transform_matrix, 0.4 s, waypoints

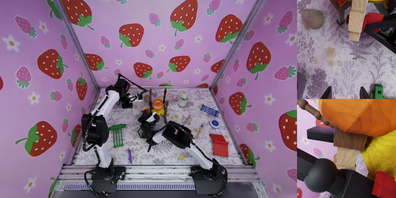R 398 84 93, 100 2 2, 2 -58 -81, 12. L 411 187 173, 27 -28 -92, -96 -18 -22, 38. Camera -124 55 882, 64 0 -77, 0 -100 -1
right matrix: 0.004 0.023 1.000 0.398 -0.815 -0.579 0.017 0.084 0.580 -0.815 0.016 0.093; gripper: 0.012
left matrix: 0.107 -0.958 0.268 0.411 -0.943 -0.183 -0.279 0.187 0.316 -0.223 -0.922 0.173; gripper: 0.038

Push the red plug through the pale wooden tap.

right matrix: -0.011 0.022 1.000 0.394 -0.644 -0.765 0.010 0.084 0.765 -0.644 0.023 0.095
left matrix: 0.106 -0.957 0.268 0.411 -0.943 -0.183 -0.279 0.187 0.316 -0.223 -0.922 0.173
